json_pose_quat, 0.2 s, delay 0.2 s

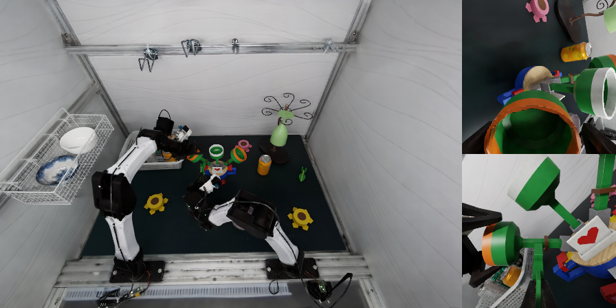R 356 66 157, 100 -4 -1, -3 -63 -78, 3. L 443 100 206, 22 -69 -69, -29 -72 63, 87. Camera -135 -60 882, 65 -1 -76, -2 -100 0
{"right": {"position": [0.356, 0.066, 0.157], "rotation": [0.292, -0.634, 0.319, -0.641], "gripper": 0.003}, "left": {"position": [0.443, 0.100, 0.206], "rotation": [0.359, 0.915, -0.095, 0.158], "gripper": 0.087}}

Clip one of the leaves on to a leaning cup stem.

{"right": {"rotation": [0.291, -0.635, 0.319, -0.641], "gripper": 0.000}, "left": {"position": [0.445, 0.101, 0.201], "rotation": [0.352, 0.919, -0.093, 0.154], "gripper": 0.034}}
